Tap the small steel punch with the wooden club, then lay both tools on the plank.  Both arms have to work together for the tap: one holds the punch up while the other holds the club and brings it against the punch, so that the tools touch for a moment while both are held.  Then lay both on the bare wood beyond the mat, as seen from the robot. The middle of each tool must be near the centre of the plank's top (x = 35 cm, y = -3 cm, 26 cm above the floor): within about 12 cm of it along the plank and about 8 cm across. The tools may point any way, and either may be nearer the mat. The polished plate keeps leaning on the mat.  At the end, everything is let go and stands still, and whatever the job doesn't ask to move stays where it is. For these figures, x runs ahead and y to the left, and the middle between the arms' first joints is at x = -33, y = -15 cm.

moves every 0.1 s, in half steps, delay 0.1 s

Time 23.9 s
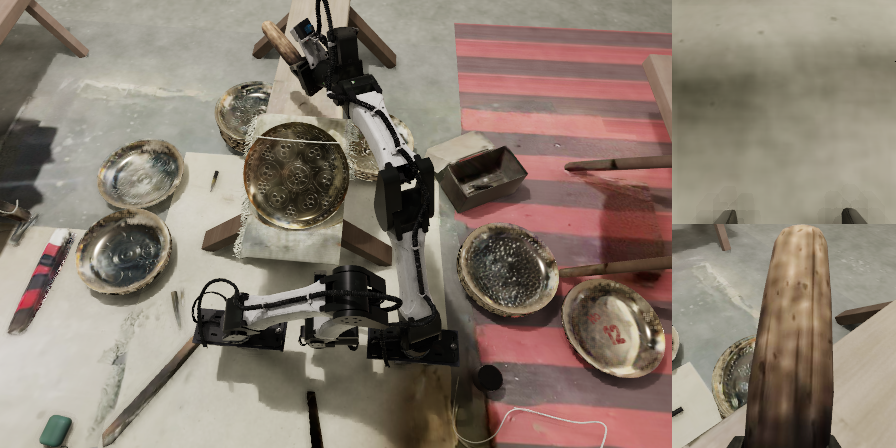C563 R477673441438536570574495568033 L492776342497550587600505500047

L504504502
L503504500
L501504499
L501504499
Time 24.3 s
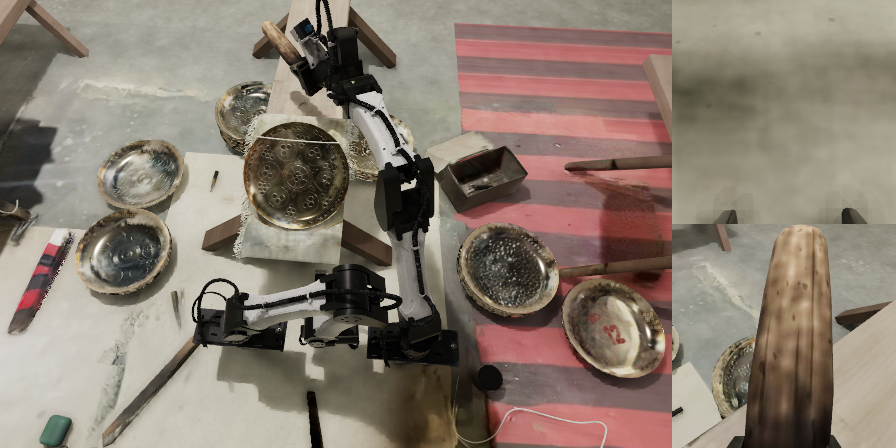C563 R477673441438536570574495568033 L492776343498550586600504500047

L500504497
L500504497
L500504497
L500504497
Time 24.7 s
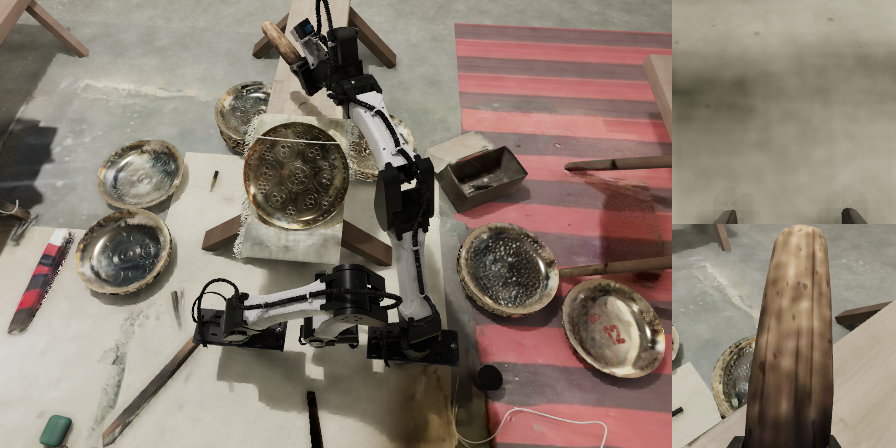C563 R477673441438536570574495567033 L492776343498550586600504500047

L500504497
L500504497
L500504497
L500504497
hold
L499496496501500499512
L499488493504502499512
L499478484510506496507
L501470477514508495500
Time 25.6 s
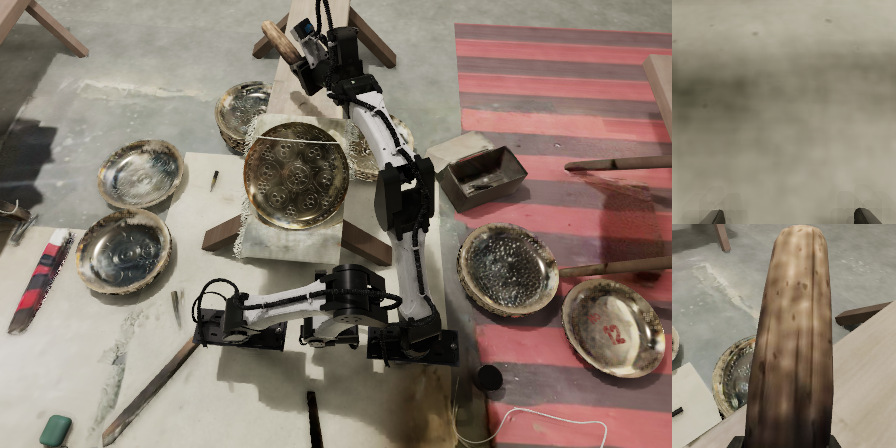C563 R477673441438536570574495567033 L493776342500550587600502499058

L514462468520516492500
L525454468527520491500
L539456472530520491500
L549458476533520491500
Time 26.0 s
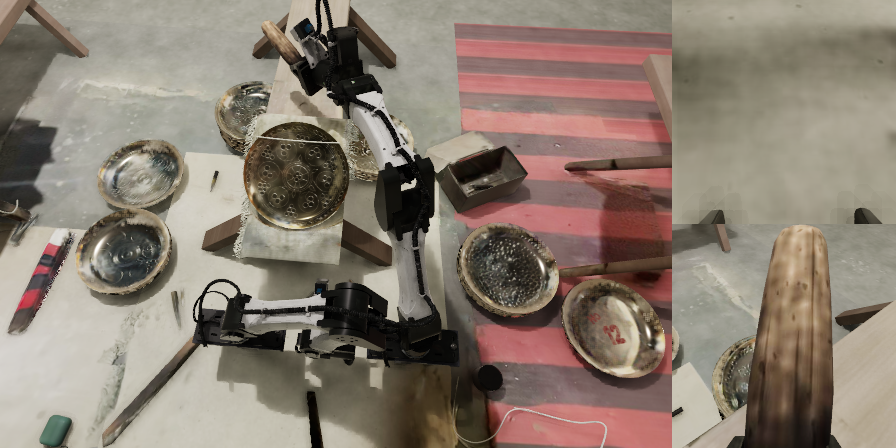C563 R477673441438536570574495567033 L496776336510549587599498490058

L540462490531512493500
L537470496528508501500
L530478502525504506500
L523480504524504511500
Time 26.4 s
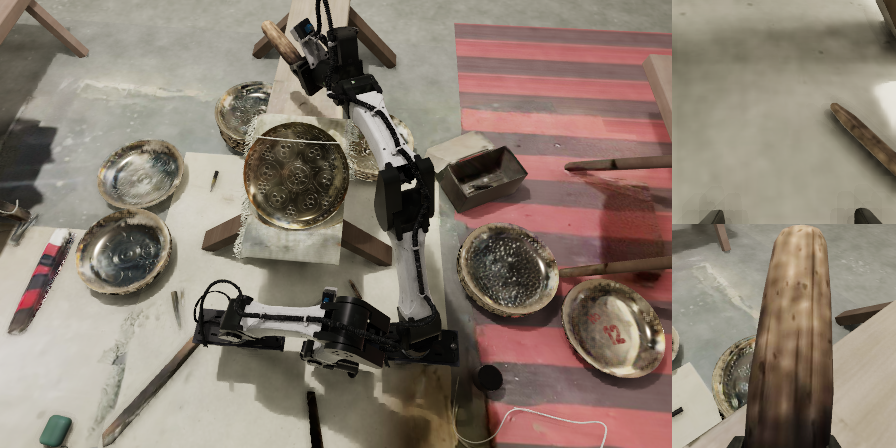C563 R477673441438536570574495567033 L503775331518546587598494484058

L520484506521502513500
L518490508517502515500
L517492509514502512500
L514496512510502510500
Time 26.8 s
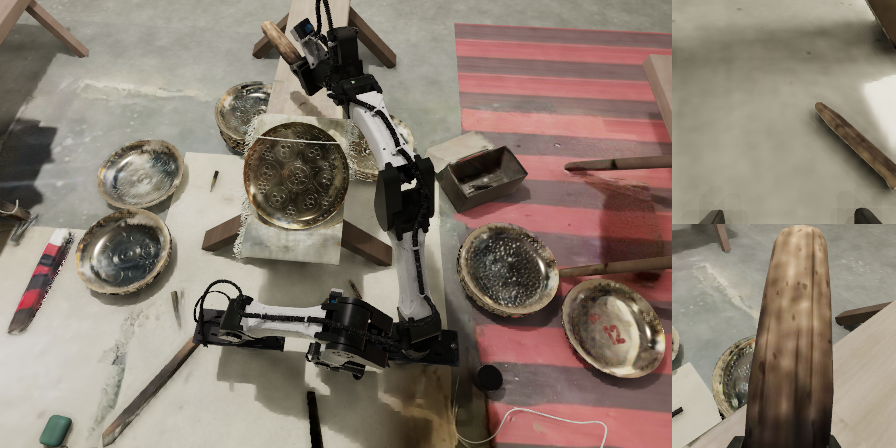C563 R477673441438536570574495567033 L505776331516543589599499483058

L512498513507500510500
L511498514504500507500
L511500512503500506500
L510504510
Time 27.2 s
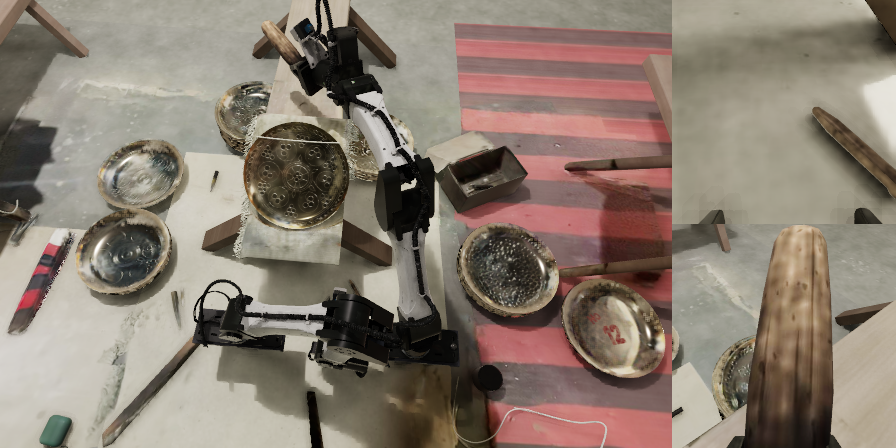C563 R477673441438536570574495567033 L506776333514543589599503483058

L510504507
L510504507
L508504506
L510504505
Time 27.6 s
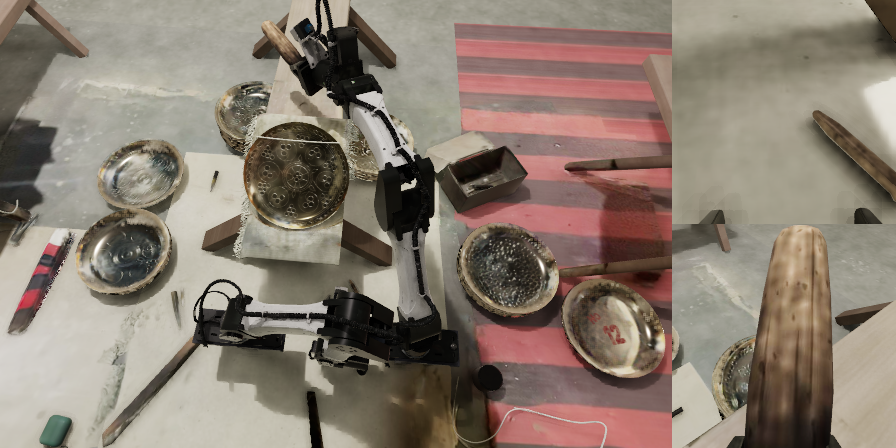C563 R477673441438536570574495567033 L506776334514543589598504483058

L508504503
L507504502
L507504502
L507504502
L507504502
L507504502
L503498486500506503505
L497492470498512504505
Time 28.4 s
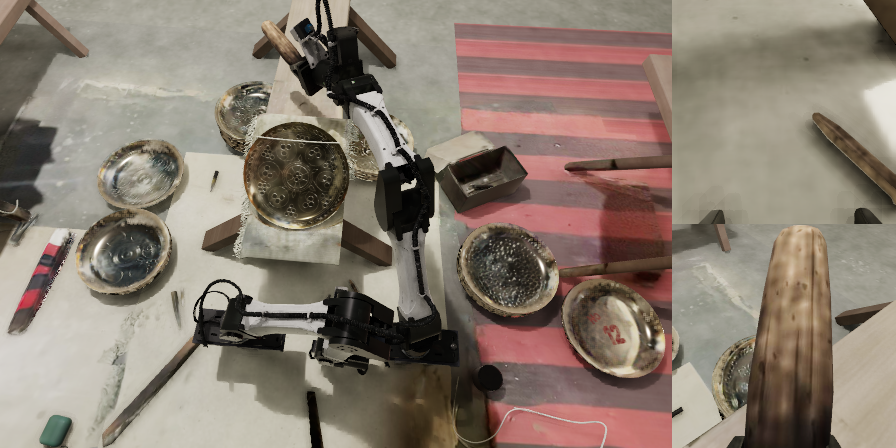C563 R477673441438536570574495567033 L506776334514542589598504483059

L490486449495522510500
L487482433493530512500
L491470432490536515500
L495462436490540518500
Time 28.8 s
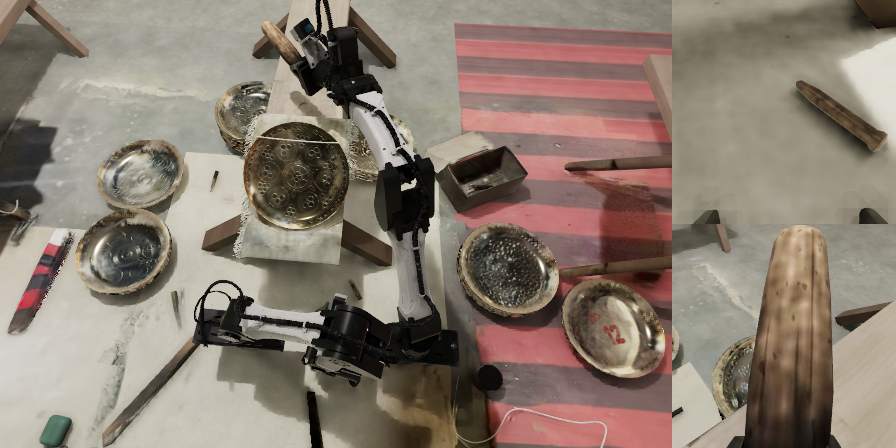C563 R477673441438536570574495567033 L505776325525548584595506469062

L504450455490542518500
L518440464491546517500
L533436474490548512500
L546434482488548511500
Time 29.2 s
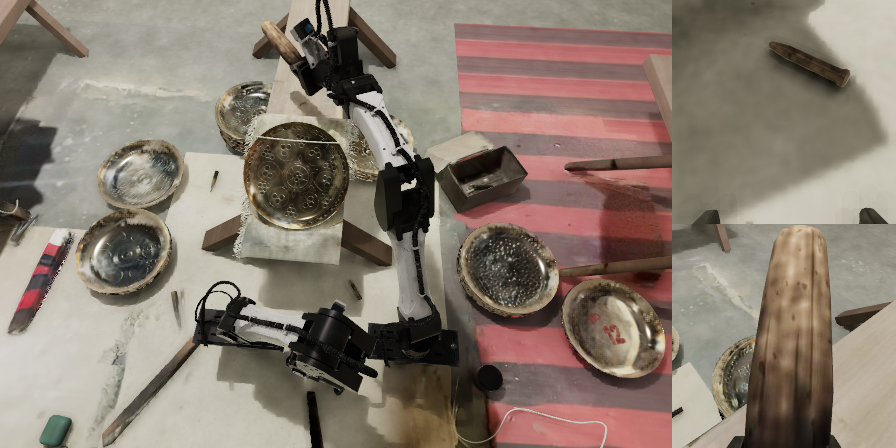C563 R477673441438536570574495567033 L502771318535561572585511449062

L555440498487548512500
L559446510487548512500
L567466533484544515500
L571482549484542518500
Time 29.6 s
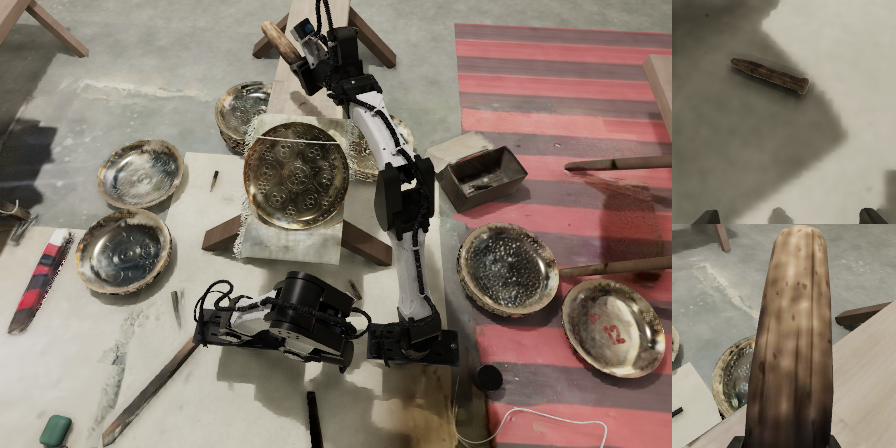C563 R477673441438536570574495567033 L506765320539571558576511436062

L561488539490534512500
L567498539491524508500
L564506544493514507500
L556512560491502508500
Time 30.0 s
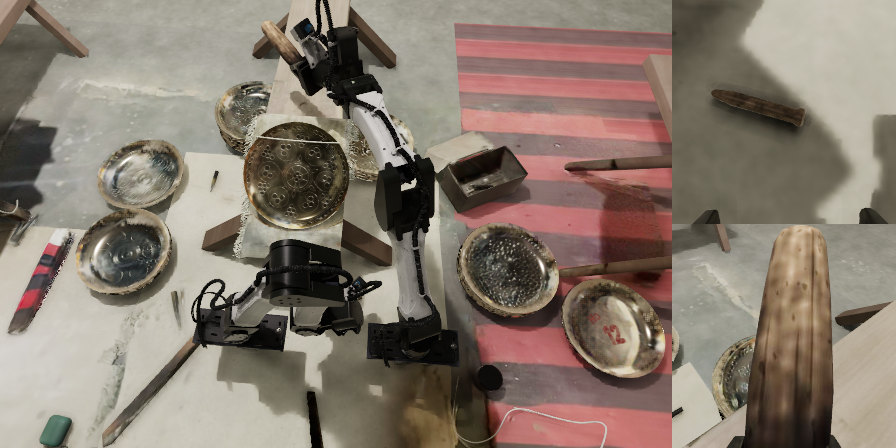C563 R477673441438536570574495567033 L512767327538581546569508428062

L533518559494484511500
L516522546494474514500
L505518534495464510500
L499512531498454507500
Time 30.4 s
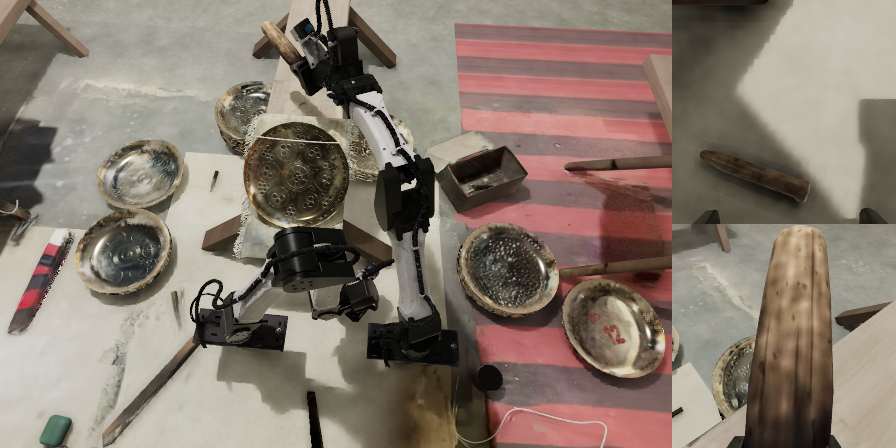C563 R477673441438536570574495567033 L519771335531585542575505435062

L489506529501446504500
L488502528504442504500
L486498529508444503500
L485498528511448503500
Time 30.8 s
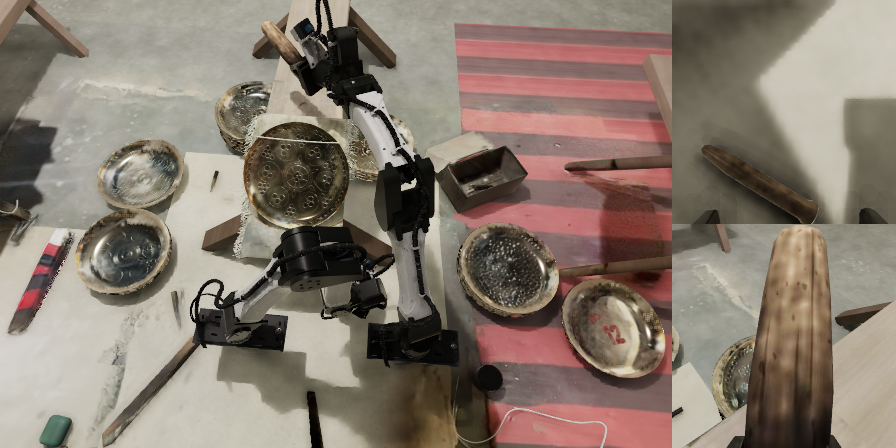C563 R477673441438536570574495567033 L518774336520588542589502454062

L486502526514458503500
L489502524514466503500
L492500524514474503500
L498498524517482503500
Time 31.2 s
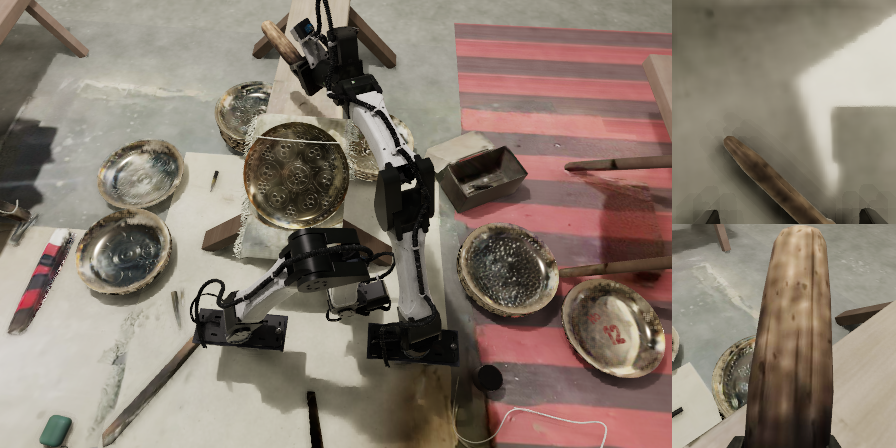C563 R477673441438536570574495567033 L516777337512589544595502470062

L502498526517488503500
L501500524517492503500
L499502520514494503500
L499502517511496503500
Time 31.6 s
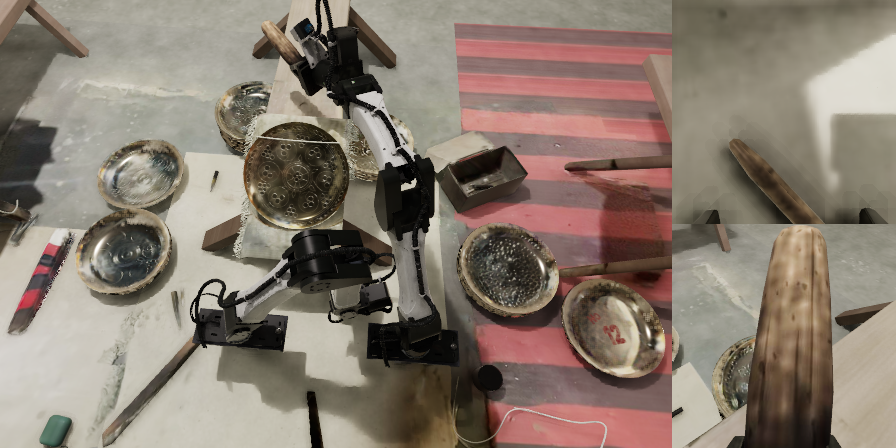C563 R477673441438536570574495567033 L517777338511588546596502473062

L498504516510496505500
L498504516510496505500
L498504516508496503500
L497504514508496503500
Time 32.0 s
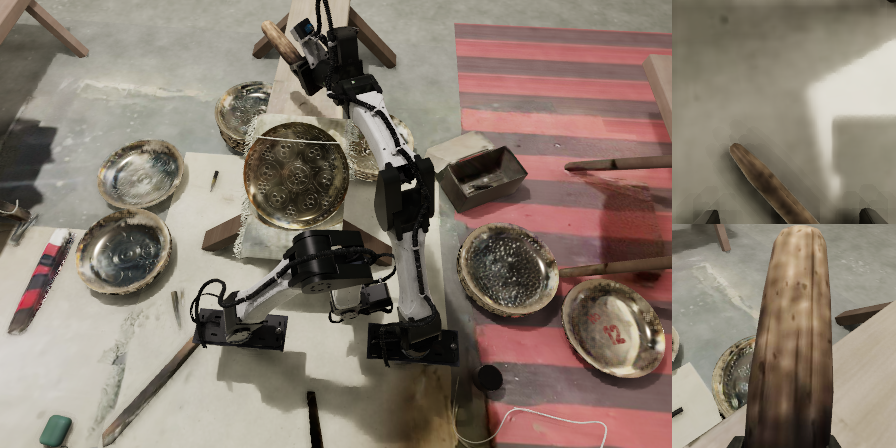C563 R477673441438536570574495567033 L517777338511587548596503473062

L498504513508496503500
L498504513508496503500
L497504514508496503500
L498504513507496504500
L498504513506496503500
L498504513506496503460
L497504511506496503460
L500498508504498502460
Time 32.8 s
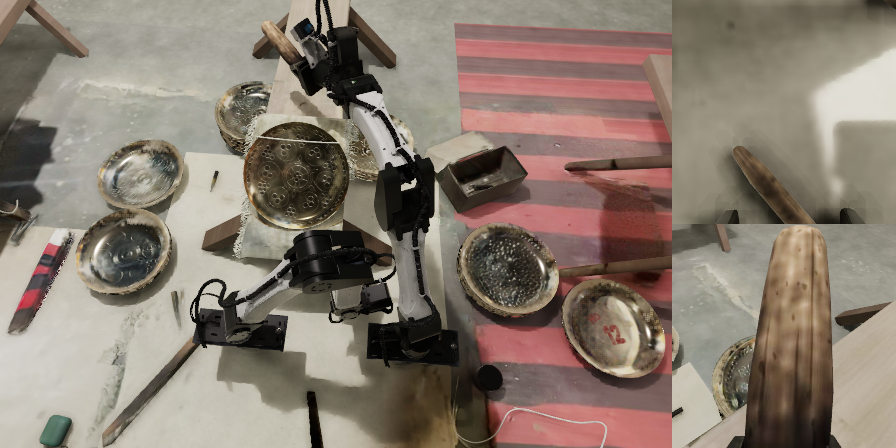C563 R477673441438536570574495567033 L516777339510587549597504474035

L501498507504498502477
L501498507504498502487
L501498507504498502491
L501500507504498502491
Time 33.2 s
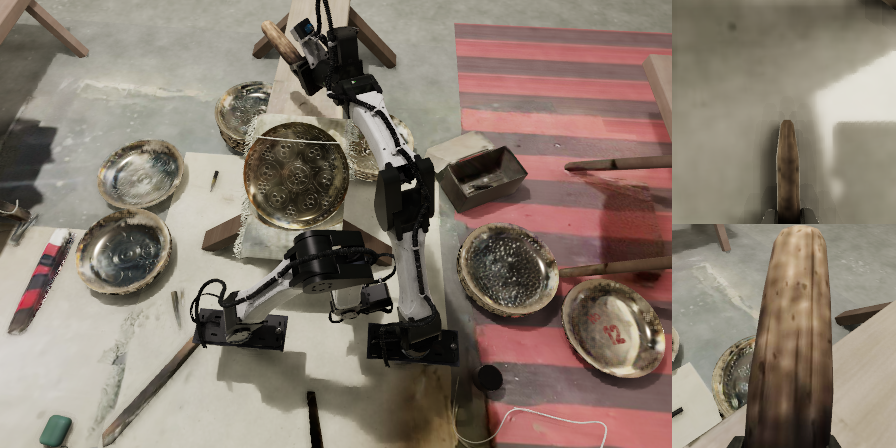C563 R477673441438536570574495567033 L516777339510587549597504475010

L501500507504500502491
L501500507
L500500506
L500500506
L500500506
L500500506
L500500506
L500500506
L500500506
L504486502501506501491
L509472497499514501491
L515460486496528501491
L521448478494542500491
L517442468497554500491
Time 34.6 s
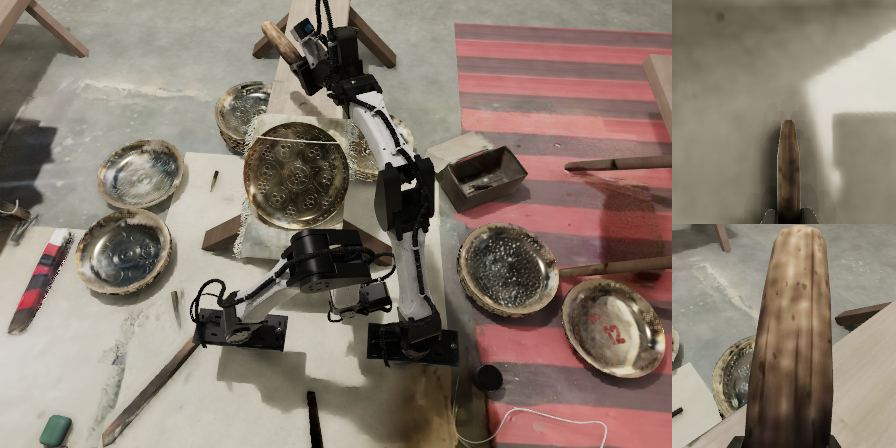C563 R477673441438536570574495567033 L517775336514589543594502466010

L511442465503558500491
L496444455508562500491
L490444446511562498491
L484424439519562494491
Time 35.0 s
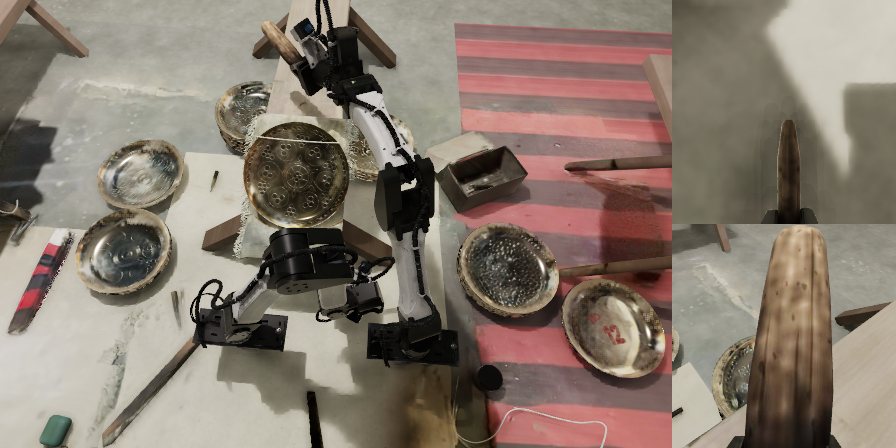C563 R477673441438536570574495567033 L511771328520592534582503442010

L485406437523560487491
L492378450529548484491
L488366464530536485491
L483356491534518490491
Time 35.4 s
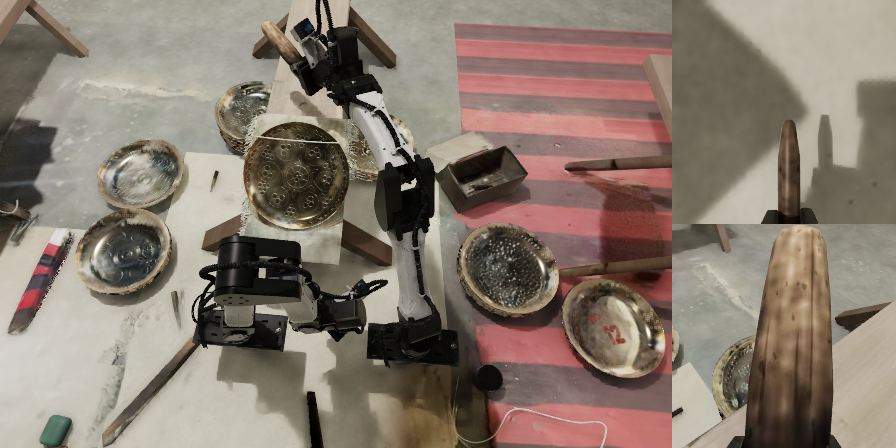C563 R477673441438536570574495567033 L509758316536589530564500423010

L466358510537508498491
L451360535539496504491
L455352551539490504491
L457346574540486498491
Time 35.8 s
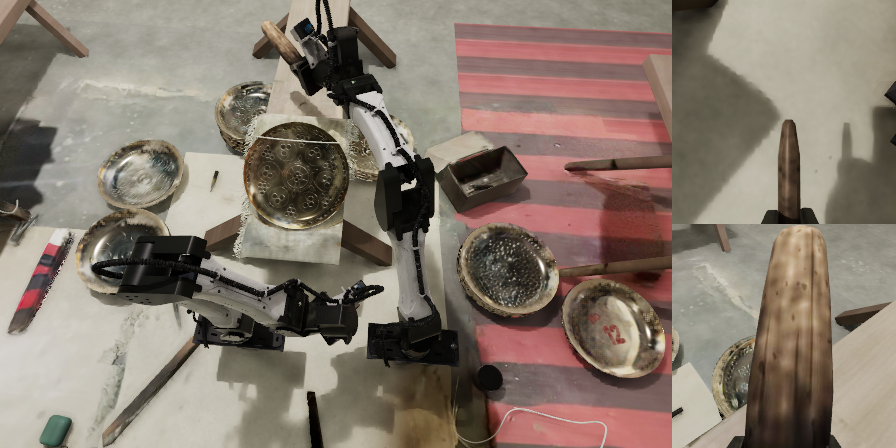C563 R477673441438536570574495567033 L507734314545582535558503419010

L450346588538486497491
L441356604538486497491
L437360614537486496491
L438368618538490494491
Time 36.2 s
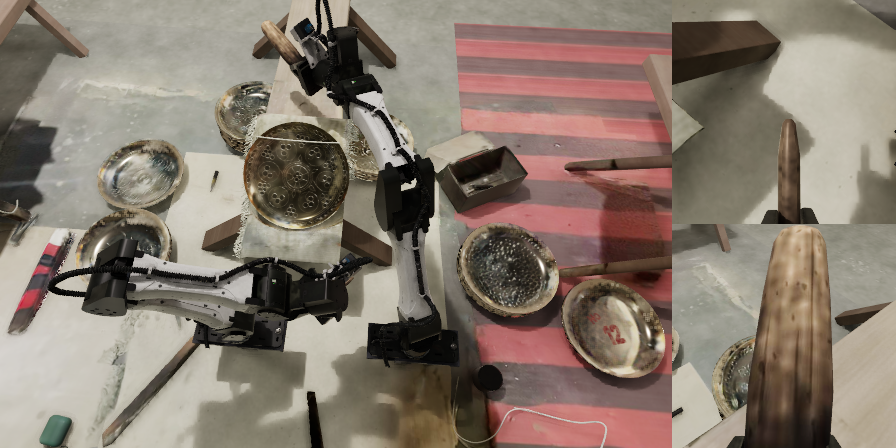C563 R477673441438536570574495567033 L501714326546575548566507425010

L441372616536494494491
L448378612534500493491
L456378608533504491491
L463376606533508488491
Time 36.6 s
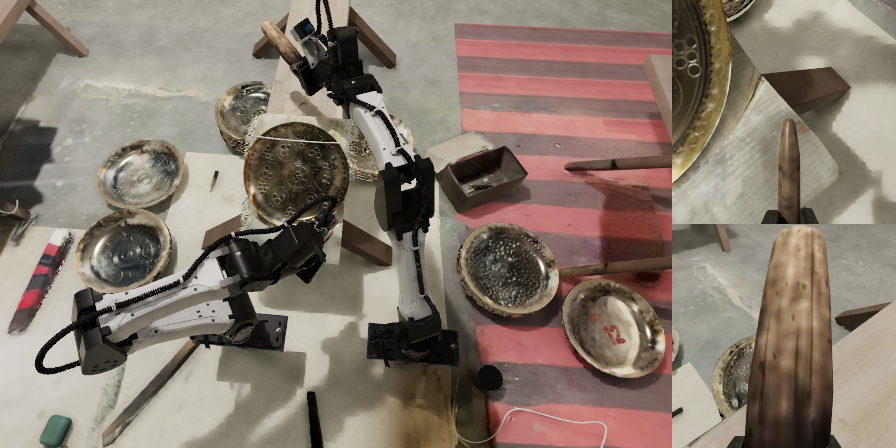C563 R477673441438536570574495567033 L489701346540570560576512436010

L470370608537510484491
L481374600540514484491
L491386590541516486491
L496390583541514486491
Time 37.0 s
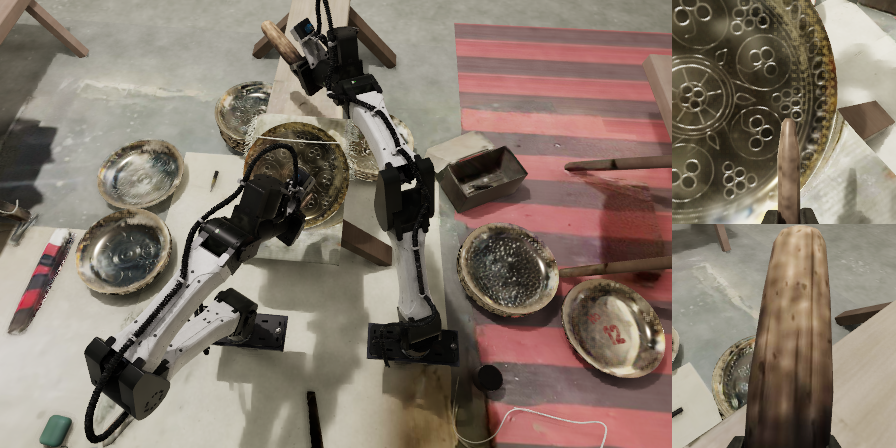C563 R477673441438536570574495567033 L481692360539565565579512440010

L499396566541512489491
L496392572543508490491
L489390579543506490491
L477386593544500489491
